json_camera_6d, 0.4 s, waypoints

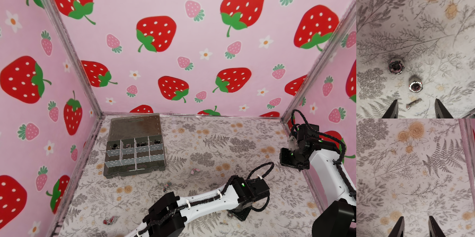R 461 188 809, 10 40 91, 96 20 -19, 31. L 226 371 771, 13 60 79, 77 45 -46, 46. Camera 890, 0 -67 -75
{"right": {"position": [0.461, 0.188, 0.809], "rotation": [0.260, -0.896, 0.361, 0.961, 0.203, -0.188], "gripper": 0.031}, "left": {"position": [0.226, 0.371, 0.771], "rotation": [0.628, -0.668, 0.399, 0.767, 0.446, -0.461], "gripper": 0.046}}

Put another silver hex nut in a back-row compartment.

{"right": {"position": [0.461, 0.188, 0.809], "rotation": [0.260, -0.896, 0.359, 0.961, 0.203, -0.188], "gripper": 0.031}, "left": {"position": [0.224, 0.410, 0.807], "rotation": [0.626, -0.611, 0.484, 0.779, 0.464, -0.422], "gripper": 0.046}}
